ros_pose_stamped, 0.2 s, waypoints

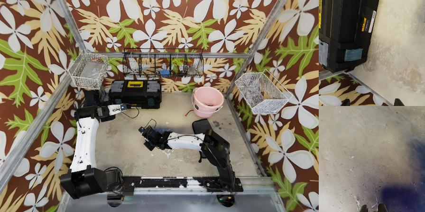R 247 138 56, 39 40 -83, 78 -62 6, 8. L 337 334 277, 64 -12 -76, -76 -21 -61, 45. Camera -116 65 882, 63 0 -78, 0 -100 0
right_pose: {position: {x: 0.2469, y: 0.1377, z: 0.0565}, orientation: {x: -0.858, y: -0.422, z: -0.276, w: 0.100}}
right_gripper: {position: 0.0082}
left_pose: {position: {x: 0.3366, y: 0.3343, z: 0.2767}, orientation: {x: -0.717, y: 0.604, z: -0.302, w: 0.170}}
left_gripper: {position: 0.0448}

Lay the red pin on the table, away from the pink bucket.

right_pose: {position: {x: 0.2411, y: 0.1971, z: 0.0724}, orientation: {x: -0.826, y: -0.444, z: -0.305, w: 0.166}}
right_gripper: {position: 0.0000}
left_pose: {position: {x: 0.3366, y: 0.3343, z: 0.2767}, orientation: {x: -0.718, y: 0.604, z: -0.302, w: 0.171}}
left_gripper: {position: 0.0447}
